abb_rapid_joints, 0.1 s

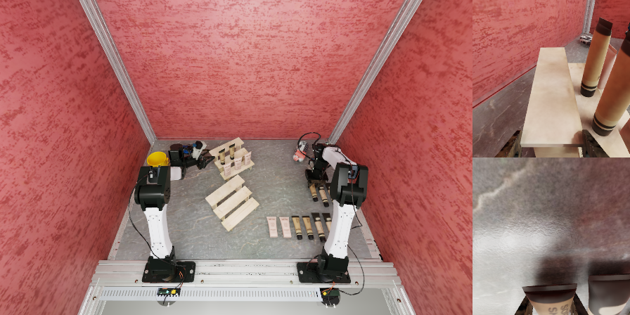R joints -8 132 104 -71 1 -5, 397 -361 21, -17 1 -99, -6 -100 -1, 32. L joints 2 124 70 33 56 19, 525 179 118, 54 -81 -20, -83 -55 -1, 51. Camera -120 50 894, 63 -1 -78, 0 -100 1
T_ROB_R: MoveAbsJ [-8.1,132.2,103.9,-71.4,0.9,-5.3], vmax, fine, tool0;
T_ROB_R: g_MoveTo 31.9;
T_ROB_L: MoveAbsJ [1.7,124.1,70.4,33.2,56.3,19.4], vmax, fine, tool0;
T_ROB_L: g_MoveTo 51.3;

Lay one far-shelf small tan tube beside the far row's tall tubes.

T_ROB_R: MoveAbsJ [-8.2,133.6,104.1,-75.0,1.2,-5.3], vmax, fine, tool0;
T_ROB_R: g_MoveTo 22.0;
T_ROB_L: g_MoveTo 43.3;
